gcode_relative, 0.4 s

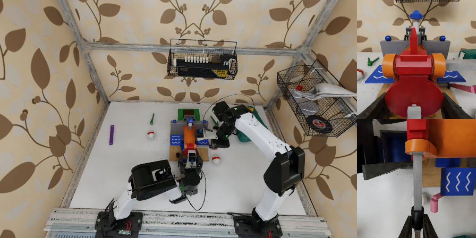R 303 -116 165, -3 25 -97, 100 1 -3, 15. L 290 -4 110, 100 2 -1, 2 -100 -1, 71. Camera -128 51 879, 64 1 -77, 3 -100 1

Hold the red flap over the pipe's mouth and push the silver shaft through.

T1 G91 G1 X0.0 Y0.7 Z-1.0 A-0.8 B0.0 C0.0 S11.9
T2 G91 G1 X0.0 Y0.0 Z0.0 A0.0 B0.0 C0.0 S69.4
